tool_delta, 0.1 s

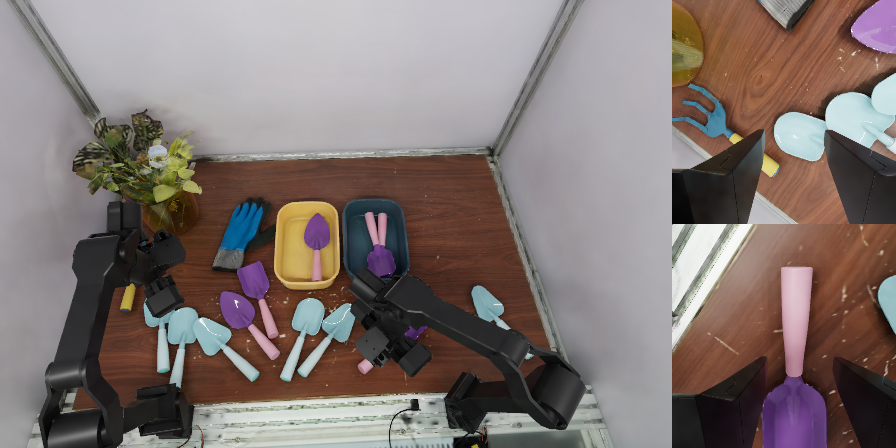R 115 888 250, -6 100 -6, -65 1 76, 42. L -371 792 367, -5 95 29, 56 27 -78, 37. Camera 967, 1 84 53, 100 -1 0

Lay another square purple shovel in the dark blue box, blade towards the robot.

R499500501500500499499 L500500500500500500501
